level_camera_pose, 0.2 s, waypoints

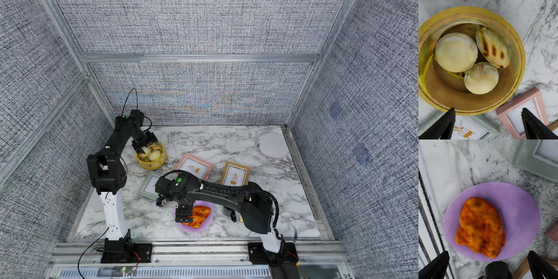R -101 791 281, -3 100 7, 1 -7 100, 94. L -322 771 599, 15 97 19, 81 -23 55, 75. Camera 896, 0 76 65, 100 0 0
R475698320497600507501493600094 L419693400515597519581477555075

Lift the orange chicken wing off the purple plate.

R475699318500600500503500600095 L418694398515598515579479558074
